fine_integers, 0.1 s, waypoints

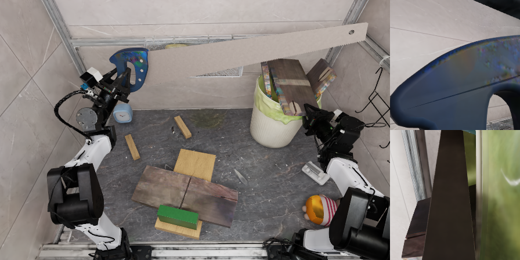R 433 -369 315, 97 23 -1, -2 2 -100, 19. L 439 266 490, 62 -51 59, -59 -80 -7, 27. Camera -134 34 876, 64 1 -77, 0 -100 -2
43303,-36930,31543,-12999,10595,-10157,1906,43854,26622,49021,11341,-4647,23042,2674

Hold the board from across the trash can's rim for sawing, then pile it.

39997,-36444,35712,-13016,10566,-10190,0,43878,26623,48935,11324,-4512,23096,0
